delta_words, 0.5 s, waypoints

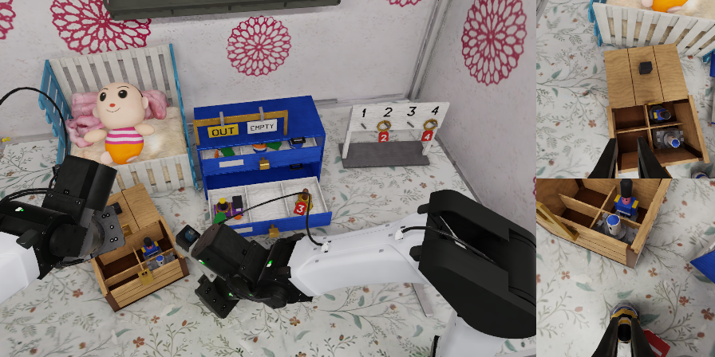R -107 685 346, -53 78 35, 57 2 82, 13. L -292 588 384, -24 81 54, 91 0 41, 21. Camera 745, 0 76 66, 100 0 0

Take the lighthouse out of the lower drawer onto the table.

R left 2 down 7 tipaway 1 tipleft 1 close 13 L right 0 tipaway 0 open 1
